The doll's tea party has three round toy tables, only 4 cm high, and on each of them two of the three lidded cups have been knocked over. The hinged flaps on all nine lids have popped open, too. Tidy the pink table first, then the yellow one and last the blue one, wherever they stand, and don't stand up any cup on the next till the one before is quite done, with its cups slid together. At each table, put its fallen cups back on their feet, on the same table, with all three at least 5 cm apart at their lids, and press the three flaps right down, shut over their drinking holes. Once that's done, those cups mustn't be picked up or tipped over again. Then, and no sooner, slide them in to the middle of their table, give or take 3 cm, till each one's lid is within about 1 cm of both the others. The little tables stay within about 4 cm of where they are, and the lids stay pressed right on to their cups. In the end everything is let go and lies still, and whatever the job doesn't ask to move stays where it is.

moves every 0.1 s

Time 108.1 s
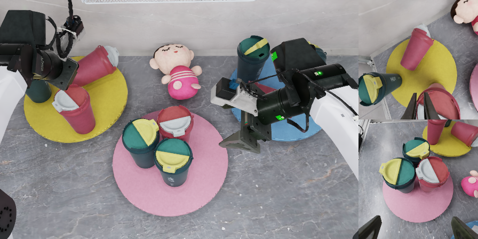C560 R519661340426567506510501600093 L433662383505581558585527454017

L505507525498511529522
L507514526499510529535
L509518527499509529523
L509523526499508528535
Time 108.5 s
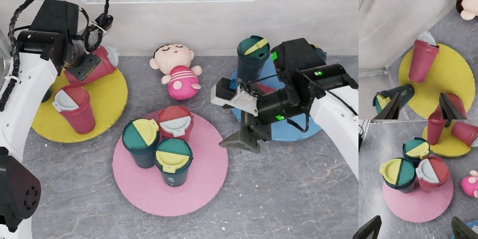C560 R519661340426567506510501600093 L439666393491579560570548447061

L508524527501506527523
L505527524501506525528
L503527523502505523516
L499517517502503517509
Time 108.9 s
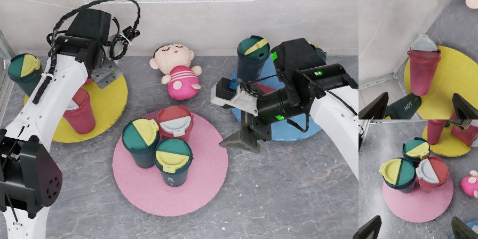C560 R519661340426567506510501600093 L443676400478576561553562442093

L493516509500502514500
L490514503498501511500
L488516499497500509500
L490519497496500507500
